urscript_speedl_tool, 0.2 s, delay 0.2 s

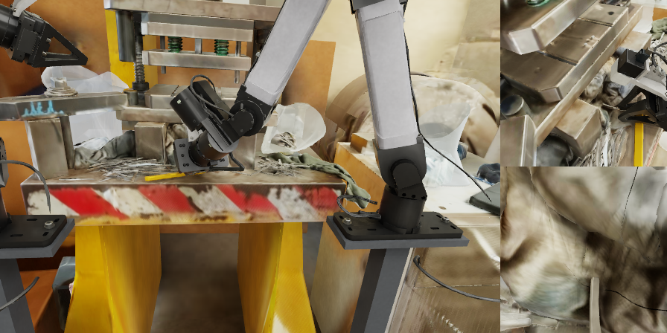R -116 258 647, -43 56 71, 86 1 51, 22. L -289 41 560, 67 38 64, 63 16 -76, 28. Camera 274, 2 37 93, 100 -6 0

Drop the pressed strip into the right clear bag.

speedl(in_tool([0.000, 0.001, -0.001, 0.03, -0.01, 0.01]), a=5) # right
rq_move(255) # right
speedl(in_tool([0.000, 0.000, 0.000, 0.00, 0.00, 0.00]), a=5) # left
rq_move(174) # left
